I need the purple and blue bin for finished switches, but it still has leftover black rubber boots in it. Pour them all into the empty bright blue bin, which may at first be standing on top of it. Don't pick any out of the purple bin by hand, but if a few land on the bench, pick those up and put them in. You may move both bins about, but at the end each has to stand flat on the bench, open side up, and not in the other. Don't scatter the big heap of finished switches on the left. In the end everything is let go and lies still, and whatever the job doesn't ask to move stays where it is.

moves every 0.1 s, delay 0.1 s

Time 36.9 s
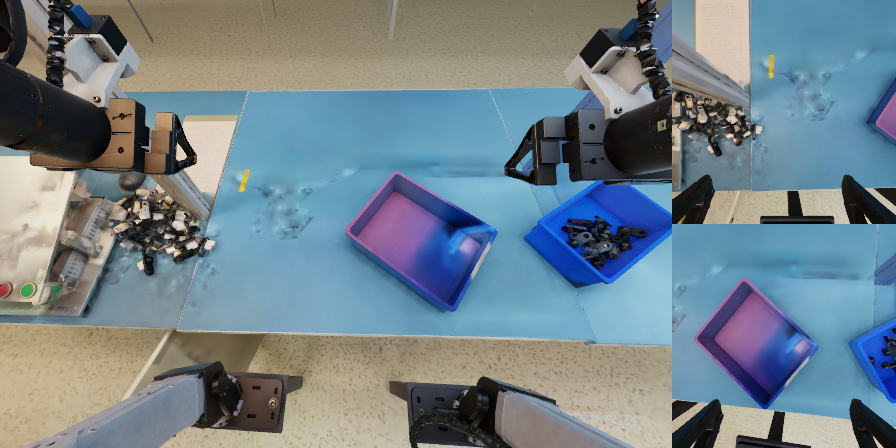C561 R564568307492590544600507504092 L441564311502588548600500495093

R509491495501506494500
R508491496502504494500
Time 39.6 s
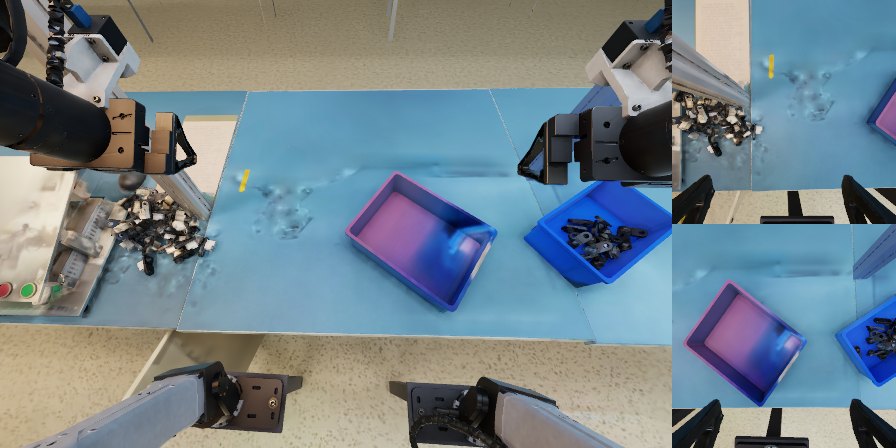C561 R566566305500589545600502497092 L441564311502588548600500495093

hold
hold
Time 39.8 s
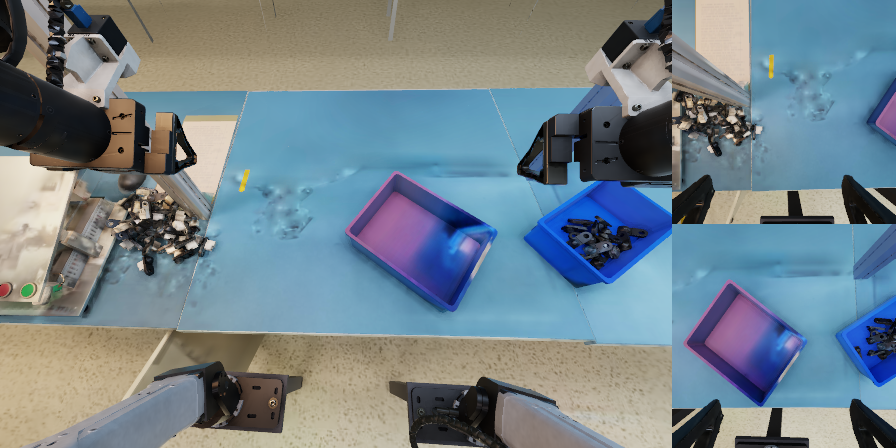C561 R566566305500589545600502497092 L441564311502588548600500495093

done
